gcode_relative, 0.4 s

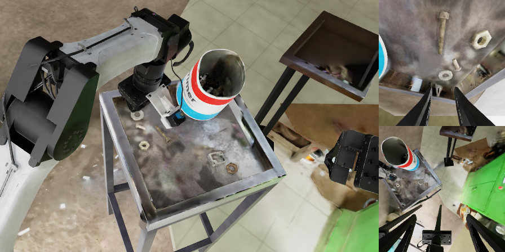R 272 -267 310, 48 2 -87, 1 -100 -2, 95. L 452 108 45, 8 12 -99, -87 50 -1, 43. Camera -3 -3 694, 56 -2 -83, 23 -96 18

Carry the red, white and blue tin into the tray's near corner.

T2 G91 G1 X-0.5 Y-0.3 Z47.0 A-6.7 B-1.7 C9.7 S44.0
